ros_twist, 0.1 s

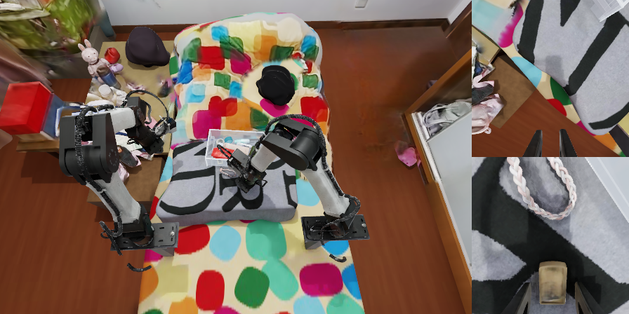R 231 -33 18, 13 14 -98, 68 -73 -1, 41. L 326 300 174, 12 -16 -98, -77 -64 1, 16. Camera -174 21 996, 48 -2 -88, -4 -100 0

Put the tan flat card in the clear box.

right_twist: {linear: {x: 0.000, y: 0.015, z: 0.003}, angular: {x: 0.07, y: 0.01, z: 0.01}}
right_gripper: {position: 0.042}
left_twist: {linear: {x: 0.000, y: 0.000, z: 0.000}, angular: {x: 0.00, y: 0.00, z: 0.00}}
left_gripper: {position: 0.016}
